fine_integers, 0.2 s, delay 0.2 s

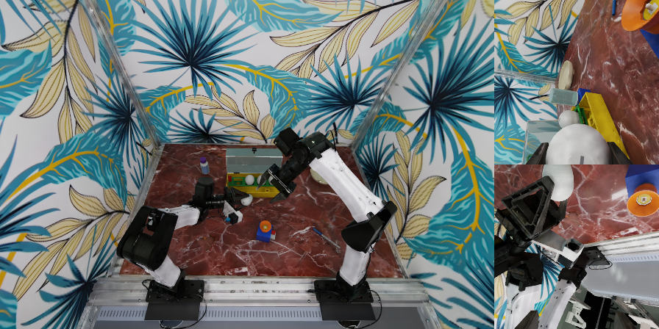R 248 -14 285, -21 57 -80, -62 -71 -34, 58. L 306 54 134, 20 -95 -25, -37 17 -91, 44. Camera -106 55 889, 62 -1 -78, 0 -100 1
24780,-1415,28537,-24546,7848,5327,5850,30558,5384,13395,6451,-23383,18724,4400

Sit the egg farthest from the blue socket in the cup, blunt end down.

24772,-1407,28546,-24545,7852,5355,5932,27971,3960,17675,809,-24408,22565,4042
